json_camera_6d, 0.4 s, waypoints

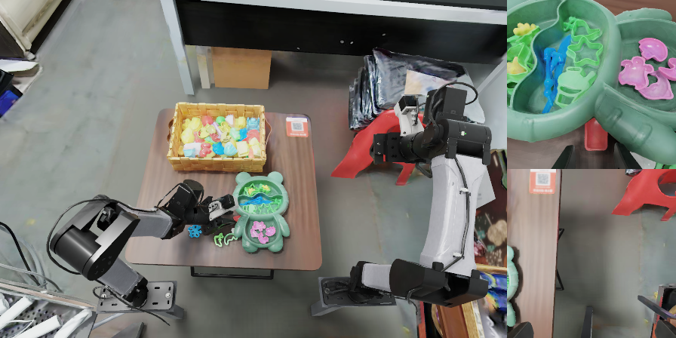R 339 -45 748, -3 1 100, 100 1 3, 92. L -72 151 953, 77 14 63, 24 84 -48, 30. Camera 933, 2 -50 -87
{"right": {"position": [0.339, -0.045, 0.748], "rotation": [0.005, -1.000, 0.014, 0.999, 0.006, 0.032], "gripper": 0.092}, "left": {"position": [-0.072, 0.151, 0.953], "rotation": [0.597, -0.518, -0.612, 0.236, 0.843, -0.484], "gripper": 0.030}}

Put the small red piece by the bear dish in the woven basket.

{"right": {"position": [0.339, -0.045, 0.747], "rotation": [0.005, -1.000, 0.014, 0.999, 0.006, 0.032], "gripper": 0.092}, "left": {"position": [-0.072, 0.159, 0.967], "rotation": [0.593, -0.523, -0.612, 0.239, 0.841, -0.486], "gripper": 0.030}}
